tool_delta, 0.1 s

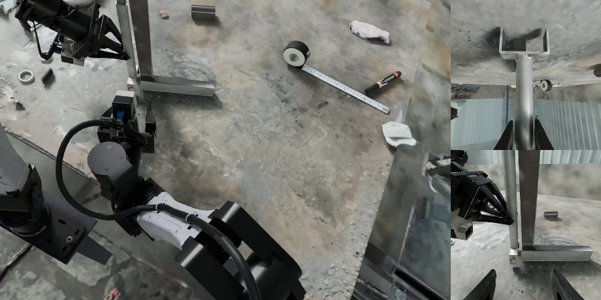R -94 604 351, 3 9 100, 100 0 -3, 55. L -126 595 474, 78 62 1, 0 -2 100, 20. Camera 716, 14 91 40, 99 -15 0

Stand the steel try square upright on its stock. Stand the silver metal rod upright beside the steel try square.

R500500500500500500501 L505497504500500498480
